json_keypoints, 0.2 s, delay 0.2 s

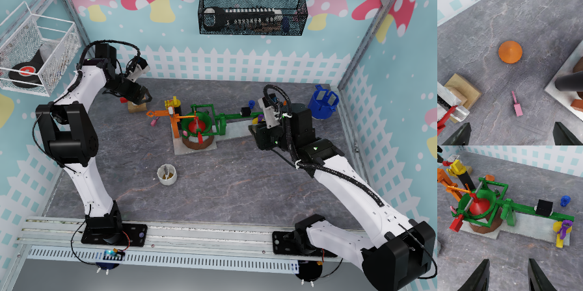R 286 -131 233, 69 50 -52, 52 -84 -13, 36. L 471 282 167, 46 -35 -82, -59 -81 2, 75. Camera -198 -32 845, 56 2 -83, 5 -100 1
{"right": {"points": [203.4, -191.6, 294.9, 271.7, -107.4, 236.3, 301.1, -155.0, 229.2]}, "left": {"points": [416.4, 324.6, 264.9, 443.8, 244.0, 168.1, 499.2, 320.7, 166.1]}}

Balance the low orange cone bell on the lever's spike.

{"right": {"points": [191.3, -236.9, 308.2, 259.1, -165.7, 233.6, 282.6, -218.0, 227.3]}, "left": {"points": [451.4, 303.8, 225.1, 480.5, 221.3, 130.0, 537.6, 298.2, 129.1]}}
